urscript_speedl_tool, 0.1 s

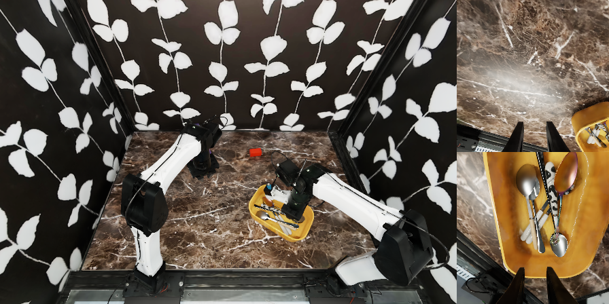R 232 749 324, 1 100 -1, 56 0 83, 23. L -85 706 452, 1 100 3, 89 -2 45, 25. Camera 877, 1 77 63, 100 -1 0

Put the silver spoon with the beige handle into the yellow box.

halt
